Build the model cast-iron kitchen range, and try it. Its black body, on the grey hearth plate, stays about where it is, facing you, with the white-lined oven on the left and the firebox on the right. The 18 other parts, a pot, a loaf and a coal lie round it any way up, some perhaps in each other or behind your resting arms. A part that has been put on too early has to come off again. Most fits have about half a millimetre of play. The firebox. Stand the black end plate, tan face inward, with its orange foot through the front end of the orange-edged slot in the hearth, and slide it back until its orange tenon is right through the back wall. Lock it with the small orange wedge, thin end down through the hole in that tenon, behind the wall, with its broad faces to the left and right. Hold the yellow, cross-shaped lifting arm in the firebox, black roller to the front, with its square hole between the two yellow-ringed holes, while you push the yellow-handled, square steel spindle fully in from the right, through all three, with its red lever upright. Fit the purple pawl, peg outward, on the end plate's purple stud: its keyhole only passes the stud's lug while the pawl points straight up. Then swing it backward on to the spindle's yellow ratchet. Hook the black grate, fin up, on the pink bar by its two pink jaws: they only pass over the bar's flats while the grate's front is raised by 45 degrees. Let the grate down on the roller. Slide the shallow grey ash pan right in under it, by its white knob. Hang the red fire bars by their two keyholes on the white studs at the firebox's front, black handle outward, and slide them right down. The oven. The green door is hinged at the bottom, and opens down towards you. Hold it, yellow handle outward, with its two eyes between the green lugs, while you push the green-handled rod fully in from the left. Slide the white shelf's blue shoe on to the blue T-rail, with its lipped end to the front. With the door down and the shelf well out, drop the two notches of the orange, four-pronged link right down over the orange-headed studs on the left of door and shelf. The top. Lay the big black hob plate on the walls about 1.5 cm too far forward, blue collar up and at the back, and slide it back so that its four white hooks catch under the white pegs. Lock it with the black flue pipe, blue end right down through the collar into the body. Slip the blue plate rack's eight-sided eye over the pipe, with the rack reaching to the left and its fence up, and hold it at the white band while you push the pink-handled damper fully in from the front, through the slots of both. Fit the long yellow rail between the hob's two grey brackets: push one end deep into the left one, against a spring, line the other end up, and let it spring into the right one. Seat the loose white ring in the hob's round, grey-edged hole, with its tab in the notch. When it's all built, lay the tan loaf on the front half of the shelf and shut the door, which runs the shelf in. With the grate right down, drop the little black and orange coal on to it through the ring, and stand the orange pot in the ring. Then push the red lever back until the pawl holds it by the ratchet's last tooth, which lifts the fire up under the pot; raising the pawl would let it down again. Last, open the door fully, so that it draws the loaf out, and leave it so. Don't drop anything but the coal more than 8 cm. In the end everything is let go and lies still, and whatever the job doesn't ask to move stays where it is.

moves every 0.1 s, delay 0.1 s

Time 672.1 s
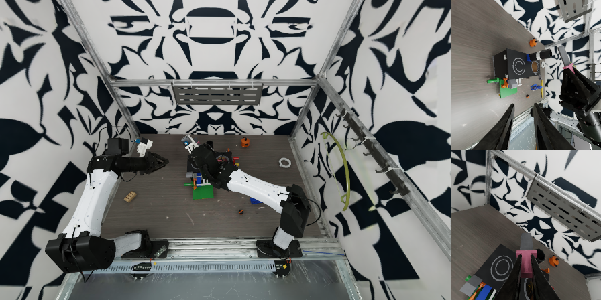C551 R474645375465525590583463542013 L440658355570556545566426489033

R579481536495526533490 L573512522537530513500
R575493536495523525490 L576513517537528511500
R570498534495520517490 L577512514538527508500
R551488527498514511490 L576514508537524506500
R536476520501510508490 L575514505536522504500
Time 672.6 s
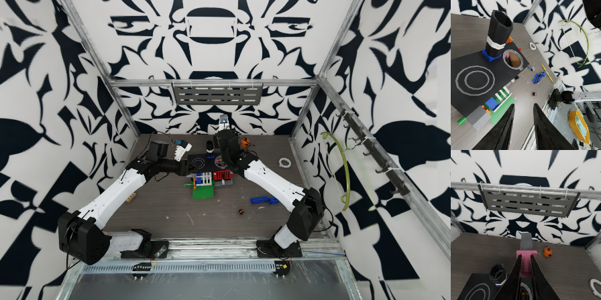C551 R504638391489519597599497512013 L473668355581552528556447436033

R518474510502505505490 L574514501535519502500
R508482505502502503490 L573512501535517500500
R505499503 L572515497534515499500
R504505502497501498490 L572517495533514498500
R504505502497502497490 L569526490529512498500
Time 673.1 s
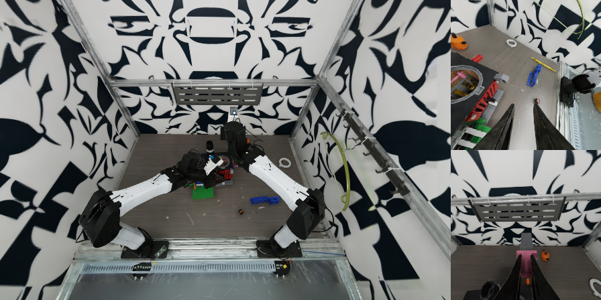C551 R509631395492515599600505507013 L503680348586548517532474409033

R504505502497502497490 L565532488525510498500
R504503502498502498490 L556536489520507499500
R504501502 L548536491516505499500
R504499501 L539529497513503498500
R503498501 L533523501512501497500
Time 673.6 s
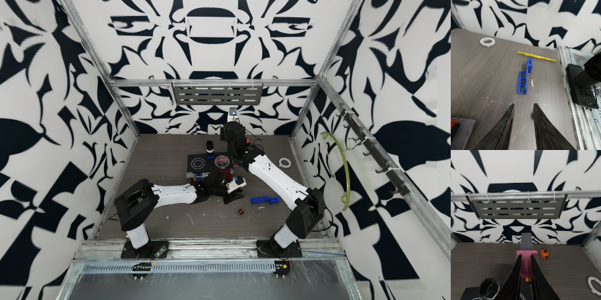C551 R509632395493518598600504507013 L526700337586550509514492401033

R502498500 L529515505510500497500
L527508507509499496500
L525504508507499496500
L521505508506499497500
L516501508505499497500
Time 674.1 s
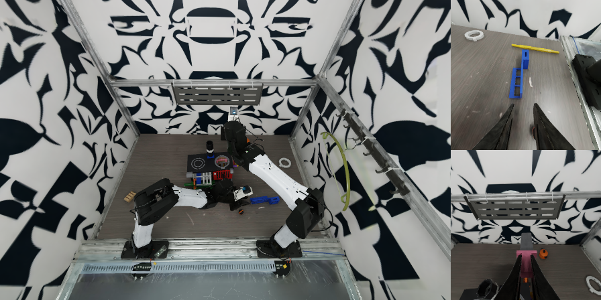C551 R510632395494518598600503505013 L533712335585552508511497401033

L512496508505498497500
L510491509505498496500
L510489508505498496500
L509489508505498496500
L509490508505498496500
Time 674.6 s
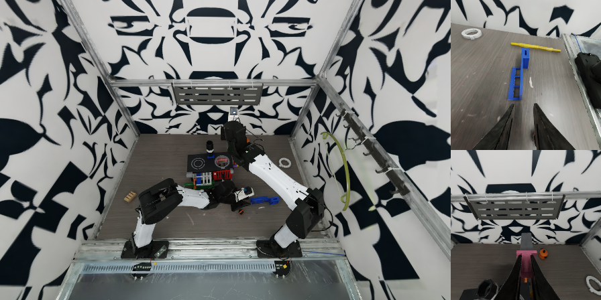C551 R510632395494518598600503505013 L534714335585552508511497401033

L508492507504499497500
L505496504503499498500
L502499502
hold
L499502499
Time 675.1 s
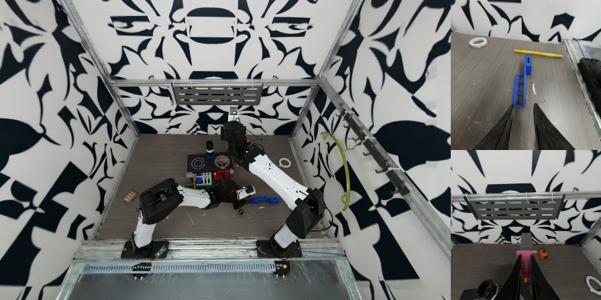C551 R510632395494518598600503505013 L537711337587548511512501401033

L498502499
L498502499
L498502499
L499502499
L499502499
L498502499
L499502499
L499502499
L498502499
L499502499
L499502499
L499502499
L499502499
L499502499
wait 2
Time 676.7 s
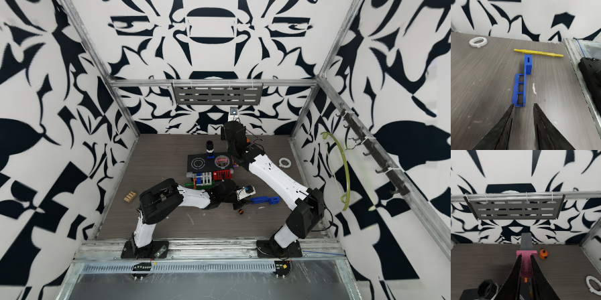C551 R510632395494518598600503505013 L537711337587548512512501401033

hold
L502502500499500500493
L505504501500500500493
L507505501
L510503501
L512498503
L512492505502499497500
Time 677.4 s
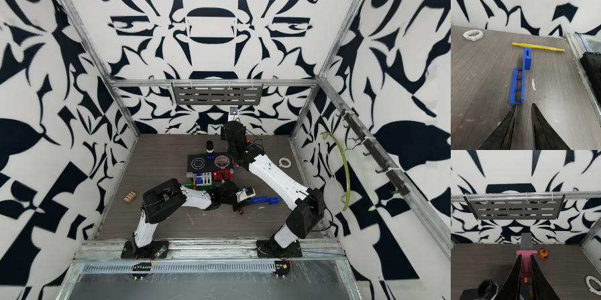C551 R510632395494518598600503505013 L537716336585551510512500401027

L510488506502499496500
L508487506502499496500
L508488506502499496500
L507488506502499496500
L507488505502499497500
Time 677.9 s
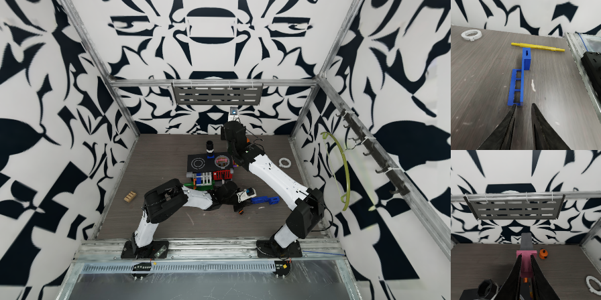C551 R510632395494518598600503505013 L538716336586551510511500401027

L506490504502499497500
L504493503
L502497502
hold
hold
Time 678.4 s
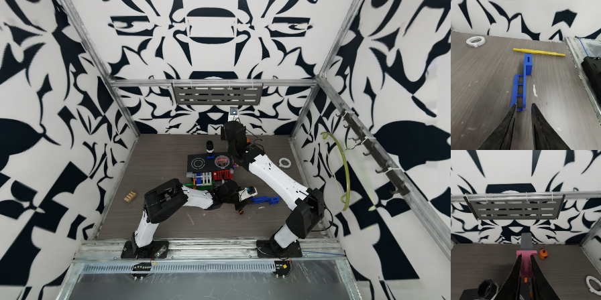C551 R510632395494518598600503505013 L539714337587548512512502401027

hold
hold
L504504501
L509506502499499500500
L513509503
L513511502
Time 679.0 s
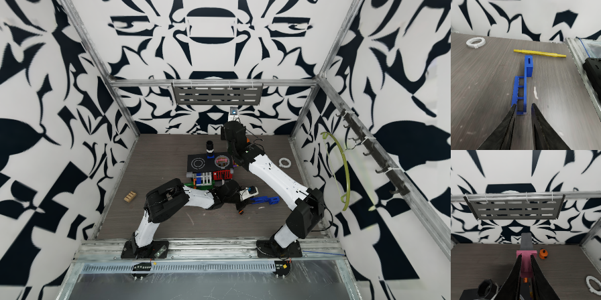C551 R510632395494518598600503505013 L541714338587548512512502401027

L513511502
L513510503499499501500
L509506502
L508506502
L506507501
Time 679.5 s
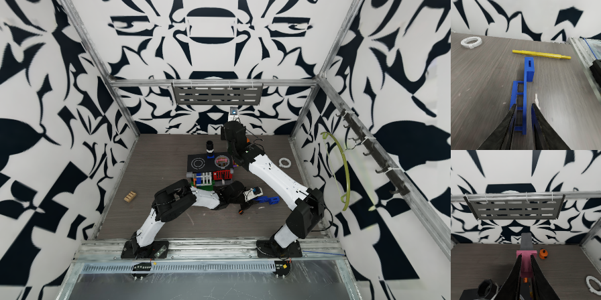C551 R510632395494518598600503505013 L547717339587547512513502401027

L507509501
L503509500
L502509499
L503509500498500502500
L505510500
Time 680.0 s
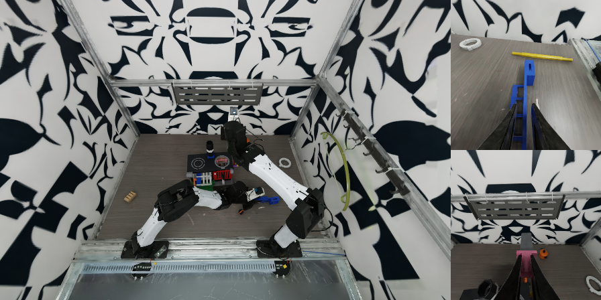C551 R510632395494518598600503505013 L550718339588547513513503401027

L505511500
L502510499
L499508498498500503500
L497507498498500503500
L497507499498500503500
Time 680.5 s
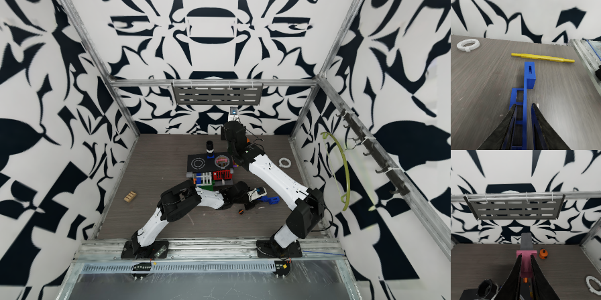C551 R510632395494518598600503505013 L552719339588546512512503401027

L497507499
L497507499
L497506499
L498505499
L498504500
L499502500
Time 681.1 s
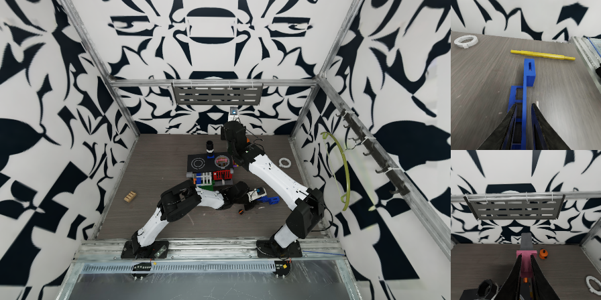C551 R510632395494518598600503505013 L552720339587548512512502401027

hold
hold
hold
L500499500500500499473
L500500500500500499473
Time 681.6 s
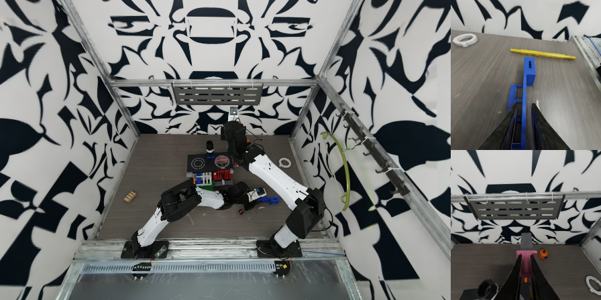C551 R510632395494518598600503505013 L551721339586549512513501401018

L500500500501500499490
hold
hold
hold
hold
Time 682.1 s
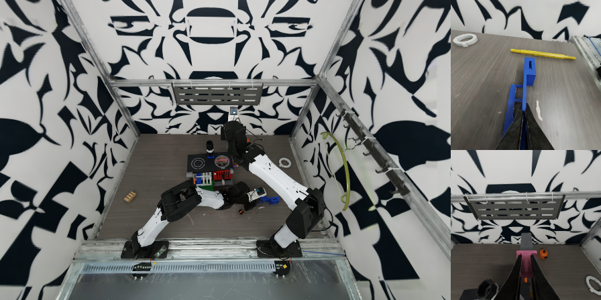C551 R510632395494518598600503505013 L552721339587549512513501401005

hold
hold
hold
hold
hold
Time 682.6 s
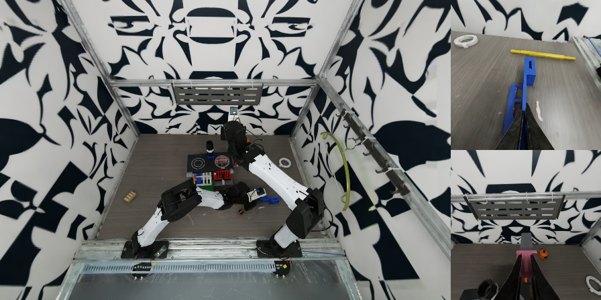C551 R510632395494518598600503505013 L552720339587548512513502401005

L495495499500501504496
L491489497501502508496
L485472501509505509496
L479455504516508510496
L471433509524509507496
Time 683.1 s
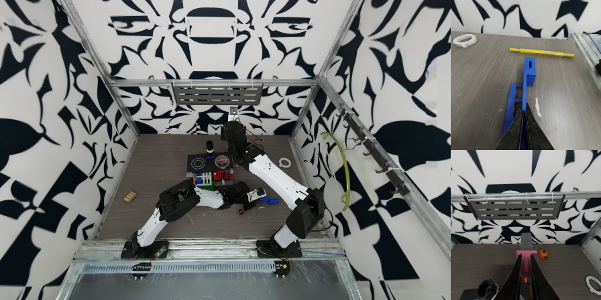C551 R510632395494518598600503505013 L550719338585552511510505401005

L463417515529510502496
L457416518532510501496
L455424518533510501496
L456437514532511502496
L456447510531511503496
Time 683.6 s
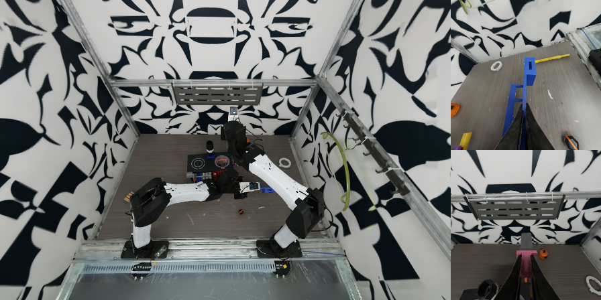C551 R510632395494518598600503505013 L537692344586548519499539408005

L456449508533513502496
L456446507536516501496
L452437511540516498496
L449431514543515496496
L444430520543511495496
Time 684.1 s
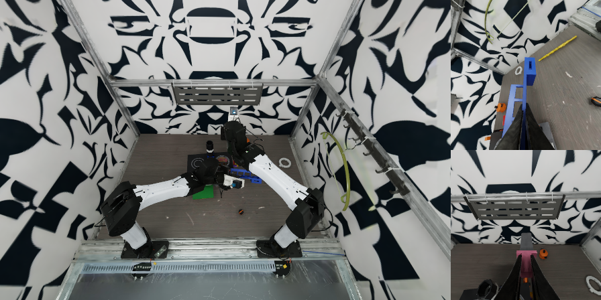C551 R510632395494518598600503505013 L519675351588540527488573432005

L443430525543508494496
L443438529538504494496
L444446530534501495496
L449456526529499496496
L454462523525498497496
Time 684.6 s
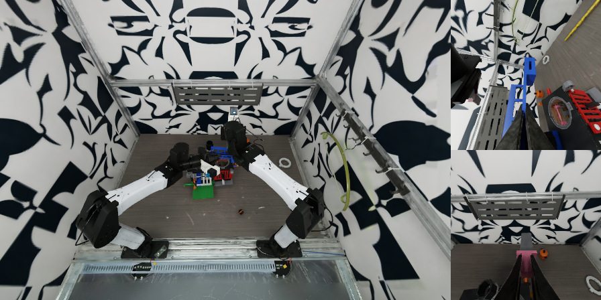C551 R510632395494518598600503505013 L495656367589521541492595470005

L459467519521498497496
L462469517519498497496
L466474514516497498496
L468479513513497498496
L472484510511497499496
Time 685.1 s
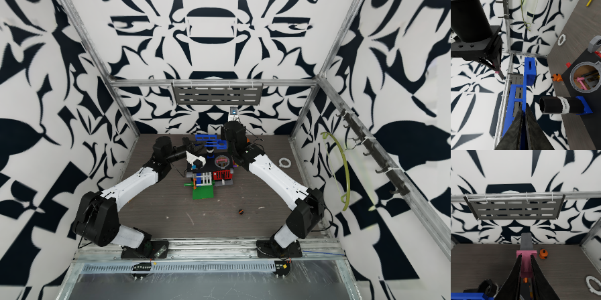C551 R510632395494518598600503505013 L478650378585509552495599490005

L474488510509497499496
L478491509508498499496
L480494508506498499496
L482498508505498500496
L483499507504498500496
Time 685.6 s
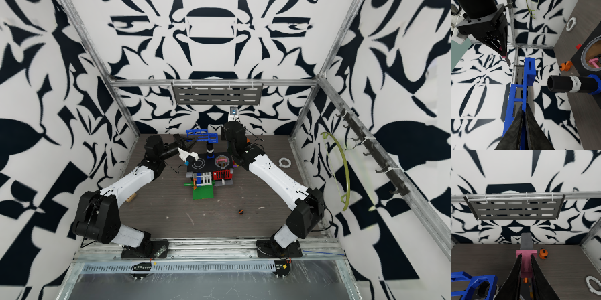C551 R510632395494518598600503505013 L469648384582503558496600499005

L488501504504499499496
L491503502504499499496
L495512500501500500496
L497518499498501500496
L497513499
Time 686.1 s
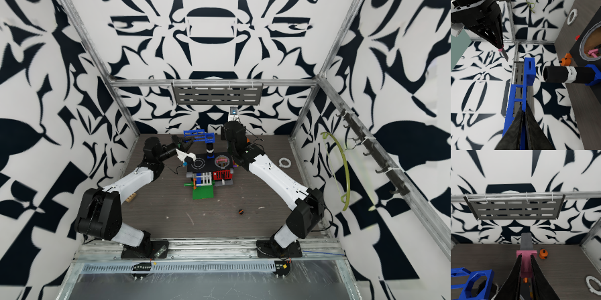C551 R510632395494518598600503505013 L465652386580502560496600501005

L497505499
R496493487501500510490 L497497499
R492486474502500521490 L497493498
R489471452509497528490 L497494498
R488456434517495531490 L497495498
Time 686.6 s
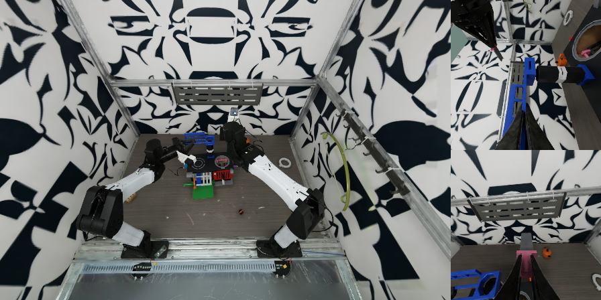C551 R508632392492517598599512506013 L465655386580504559496600499005

R487465427520494526490 L498495498
R484479429520495521490 L499495498
R480513447515498511490 L500495498
R477536462510501502490 L500495498
R481548477506504495490 L499495499
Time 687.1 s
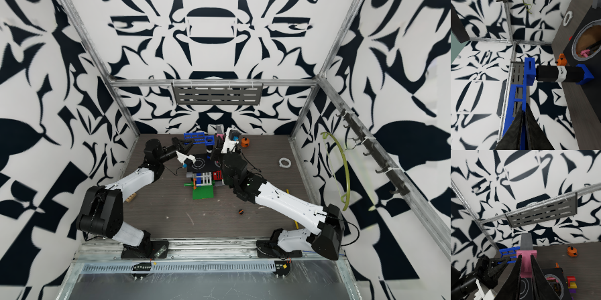C551 R497629365477495597592532523013 L465655386581504559496600499005

R483550483505506493490 L499495499
R487549488504506491490 L499496499
R490549490503506490490 L500497500
R495544492502506490490
R497540494502506491490
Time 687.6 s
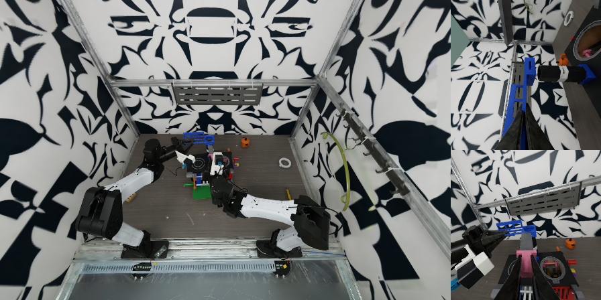C551 R488652359479495598596520522013 L464654386581503559496600500005

R498536496501505492490
R498535498501504492490
R500532501500503492490
R501530503500503492490
R501527506499502493490
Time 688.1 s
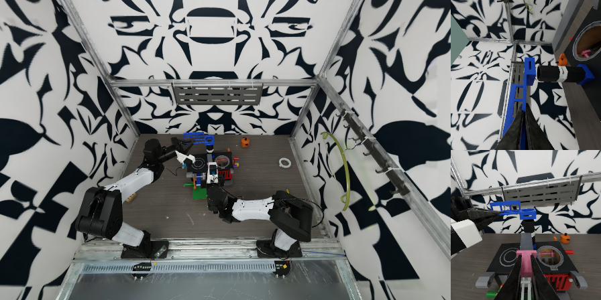C551 R486667359483497598598510518013 L464654386581503559496600499005

R501525508499502493490
R500521511499501493490
R501518513499500494490
R502512516499501495490
R502506517500502497490
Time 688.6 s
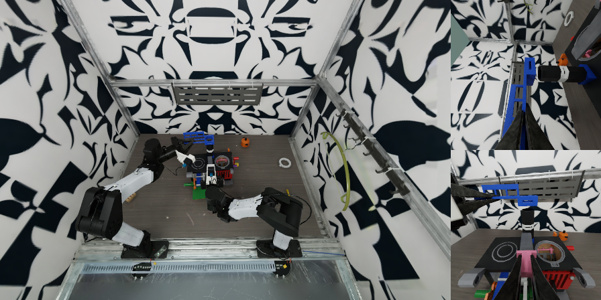C551 R486675362485499599599504515013 L464654386581503559497600500005

R500502512
R498499507
R498498503
R498498502
R498499502
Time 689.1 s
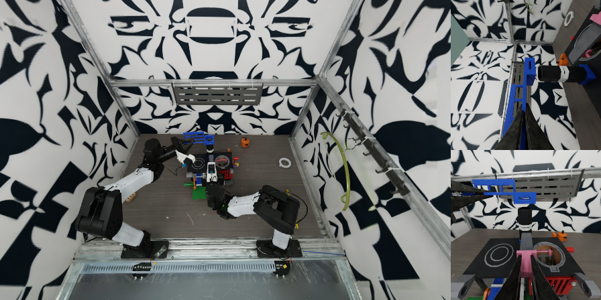C551 R487676366487499599599503513013 L464654386581503559497600500005

hold
hold
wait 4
L500501500501498500496
L501502501501496499496
L501505500501496499496
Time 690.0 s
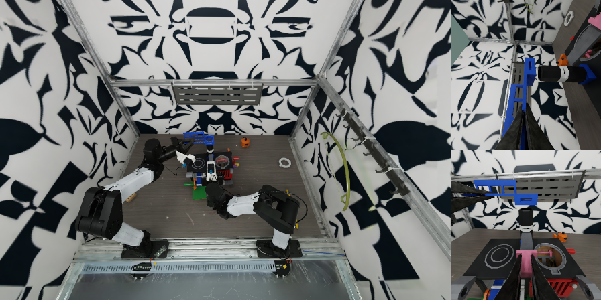C551 R486675366486499599599502514013 L464654386580503559497600500005

L501508498500497499496
L502512496
L502514496
L502514496
L502514497
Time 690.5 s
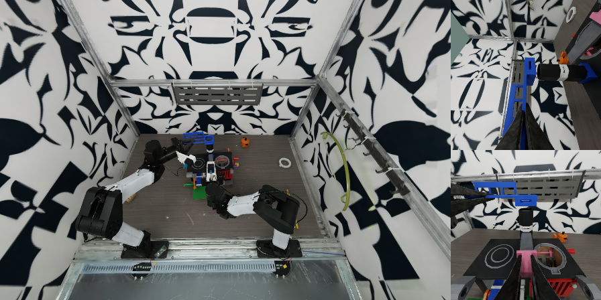C551 R486675366486499599599502514013 L464655386579502562497600500005

L502513497
L502512498
L502511499
L502512499
L502513499
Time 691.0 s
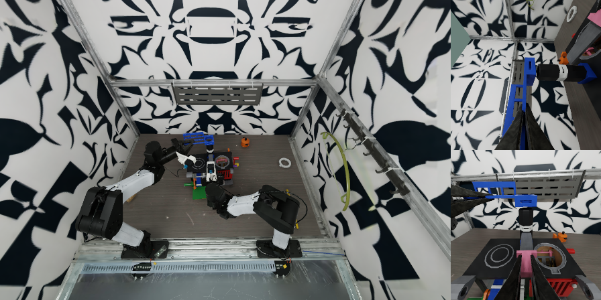C551 R486676366486499599599502514013 L464655386579501562498600502005

L502512499
L502511499
L501507500
L500503500
hold
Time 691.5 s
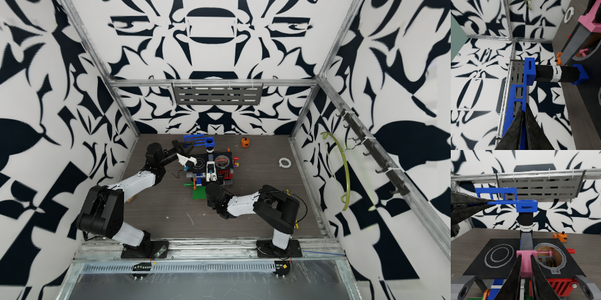C551 R486676366486499599599502514013 L465658385579502562497600500005

hold
L500502500
L500503500502500500496
L500506500
L500508500
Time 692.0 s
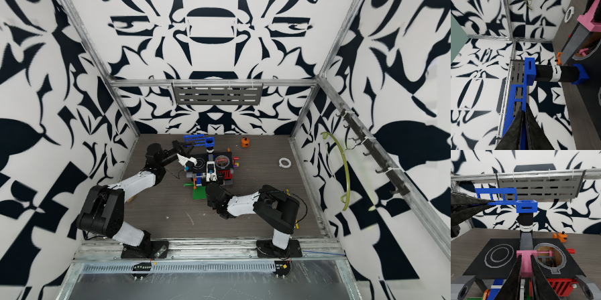C551 R486676366486499599599502514013 L465659385579502562498600501005

L501506500
L500505500
L500505500
L500506500
L500509500
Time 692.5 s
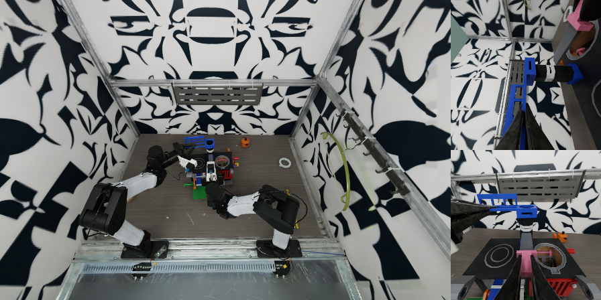C551 R486676366486499599599502514013 L465661385579500562498600502005

L500511500
L500512500
L501515501
L501517501
L500500500500500500496
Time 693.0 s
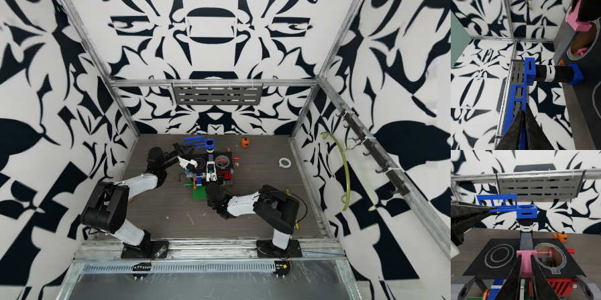C551 R486676366486499599599502514013 L465662385579498562500600504005

hold
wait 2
L500503501497500503496
L499505501494501505496
L499503502496501504496
L498502501499500503496
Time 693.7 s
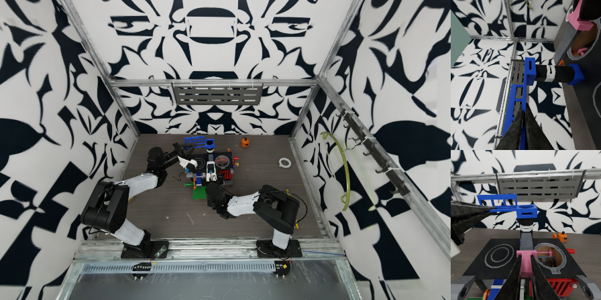C551 R486676366486499599599502514013 L465662385579499562500600503005

L498505501
L499508501
L499508501
L498511501
L498514501
L498515501
L499518501
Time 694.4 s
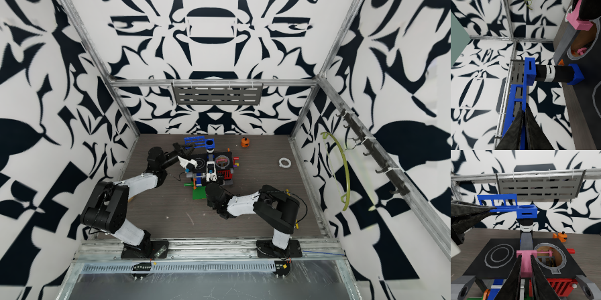C551 R486676366486499599599502514013 L465662385579498562500600503005

L499520501
L499521502498500503496
L499524502497500503496
L499526502496500504496
L500500500500500500496
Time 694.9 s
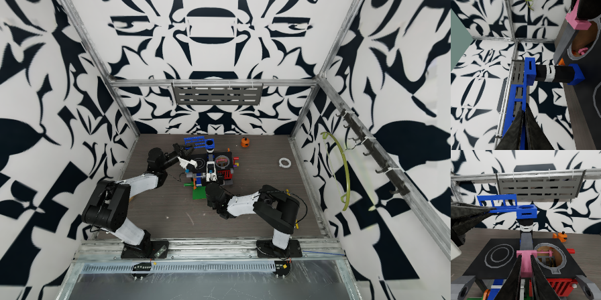C551 R486676366486499599599502514013 L465662385579496562501600505005

hold
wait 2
L496507504495498504496
L491513507489496507496
L494514504490495507496
L499514499491496505496
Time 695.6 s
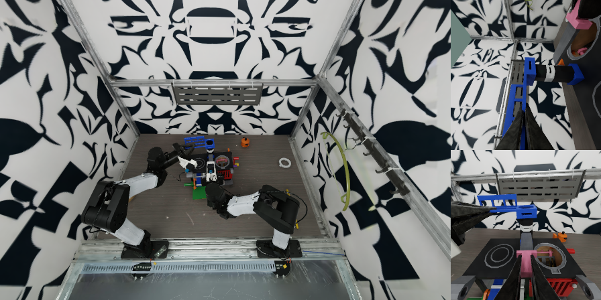C551 R486676366486499599599502514013 L464662386579499562499600502005

L503513495494499504496
L506508492496502502496
L506507493496507502496
L506507494496512501496
L507507494496511501496
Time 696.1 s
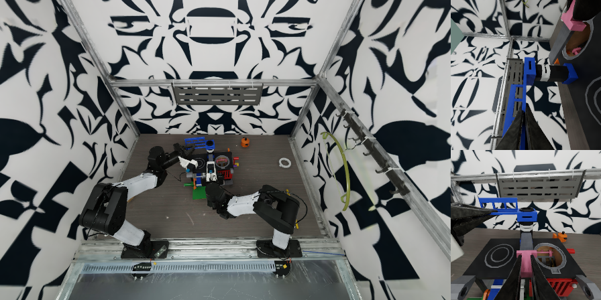C551 R486676366486499599599502514013 L465664385578503563497600499005

L509507494496511501496
L506507494497503501496
L503507496497497501496
L497507500497494501496
L492507503497492501496
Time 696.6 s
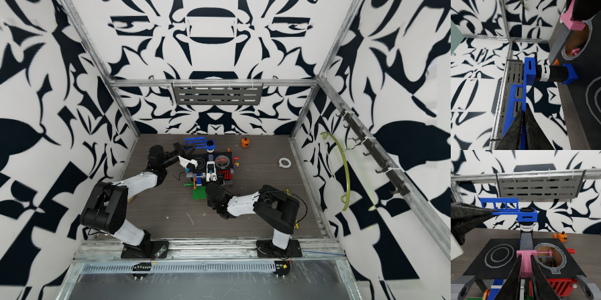C551 R486676366486499599599502514013 L465664386578504562496600498005

L490507508497496501496
L488506511497498501496
L488506511
L492506508498501501496
L495506505498501501496
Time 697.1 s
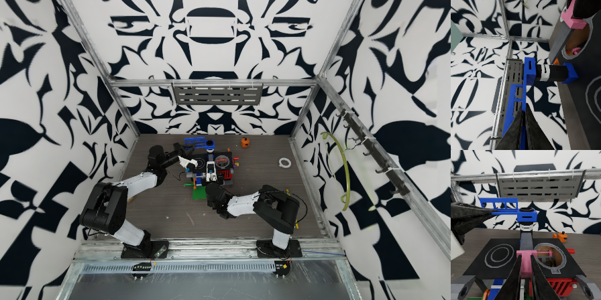C551 R486676366486499599599502514013 L465664386578504562496600498005

L498506503498502501496
L500505501498503501496
L501504499498504500496
L501503499499504500496
L501502499499503500496
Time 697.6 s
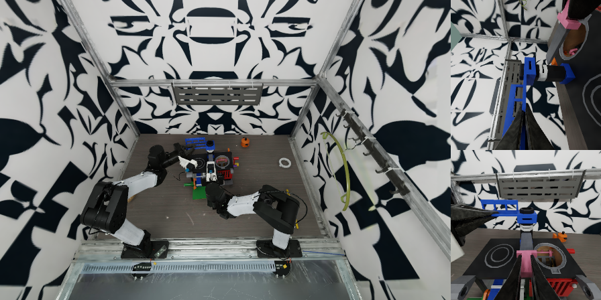C551 R486676366486499599599502514013 L465665386579505561496600497005

L501502500499503500496
L500502500499503500496
L501502500499503500496
L501502500499503500496
L501502500499503500496
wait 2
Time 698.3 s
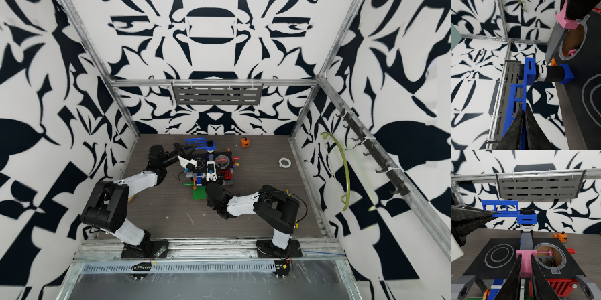C551 R486676366486499599599502514013 L465665386580505560496600497005

hold
L500498499503498499496
L499495500507496498496
L499499499507496498496
L498501499506496498496
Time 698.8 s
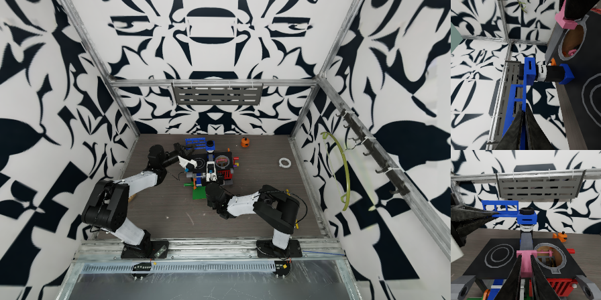C551 R486676366486499599599502514013 L465665386580504559496600498005

L498501500505496499496
L498500500505496499496
L499502500504497499496
L499503500504497499496
L499504500503497499496
